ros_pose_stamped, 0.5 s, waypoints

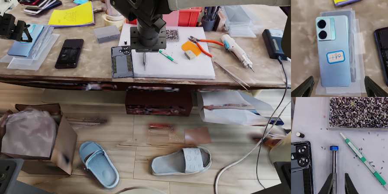R 384 4 53, 51 2 -86, 4 -100 -1, 20. L 404 429 83, 50 -1 -87, -14 -99 -7, 85. Camera -86 4 417, 60 1 -80, 1 -100 0
right_pose: {position: {x: 0.3841, y: 0.0038, z: 0.0532}, orientation: {x: -0.964, y: -0.016, z: -0.265, w: 0.008}}
right_gripper: {position: 0.0201}
left_pose: {position: {x: 0.4039, y: 0.4286, z: 0.0829}, orientation: {x: -0.963, y: 0.077, z: -0.256, w: 0.017}}
left_gripper: {position: 0.0851}

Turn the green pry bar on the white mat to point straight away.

right_pose: {position: {x: 0.3943, y: -0.0255, z: 0.0803}, orientation: {x: -0.952, y: -0.202, z: -0.223, w: 0.062}}
right_gripper: {position: 0.0205}
left_pose: {position: {x: 0.4359, y: 0.3572, z: 0.0801}, orientation: {x: -0.905, y: 0.244, z: -0.344, w: -0.062}}
left_gripper: {position: 0.0856}
